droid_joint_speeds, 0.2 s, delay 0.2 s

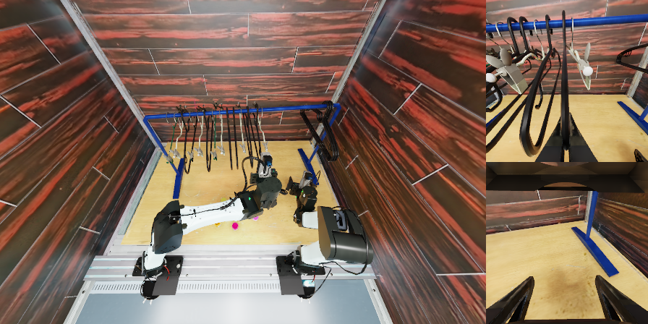R joints -9 89 15 59 2 4, 372 -365 104, 95 -18 -26, -20 -98 -6, 91. L joints -69 122 101 19 -74 1, 343 -133 303, 100 9 -1, 9 -99 -5, 3. Camera -47 -63 796, 62 0 -79, -1 -100 0

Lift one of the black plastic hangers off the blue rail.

[0.00, 0.00, 0.00, 0.00, 0.00, 0.00, 0.00, -0.27, -0.20, -0.34, 0.32, -0.24, -0.02, 1.00]
